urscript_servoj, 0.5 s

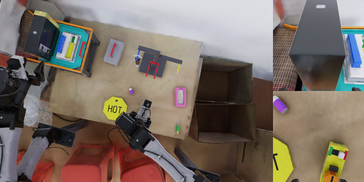R joints 66 122 108 -64 16 71, 228 0 108, 31 5 -95, -12 -99 -9, 43. L joints 20 55 44 -12 12 7, 331 485 259, 91 11 -39, 10 -99 -4, 69. Camera 290 26 1010, 6 2 -100, 28 -96 0
servoj([1.1487, 2.1362, 1.8806, -1.1222, 0.2809, 1.2471]) # right
rq_move(136) # right
servoj([0.3414, 0.9527, 0.7731, -0.2177, 0.2126, 0.1270]) # left
rq_move(63) # left

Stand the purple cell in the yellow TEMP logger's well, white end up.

servoj([1.0467, 2.1989, 1.7652, -0.6153, 0.2025, 0.4409]) # right
rq_move(139) # right
rq_move(62) # left
